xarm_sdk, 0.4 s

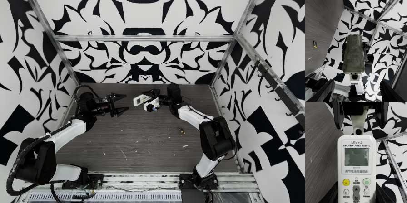R 389 -10 250, 30 93 -19, 37 7 93, 50. L 333 87 273, 35 -93 -7, 37 7 93, 76. Camera -135 -49 871, 62 -1 -78, 0 -100 1
right.set_servo_cartesian([388.9, -10.3, 250.1, 101.7, -18.7, 158.2])
right.set_gripper_position(445)
left.set_servo_cartesian([332.6, 87.3, 272.9, 94.1, 21.9, 22.3])
left.set_gripper_position(680)

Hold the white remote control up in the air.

right.set_servo_cartesian([388.8, -10.0, 249.0, 102.0, -19.1, 158.0])
right.set_gripper_position(352)
left.set_servo_cartesian([335.2, 72.8, 273.6, 94.0, 21.5, 22.3])
left.set_gripper_position(672)
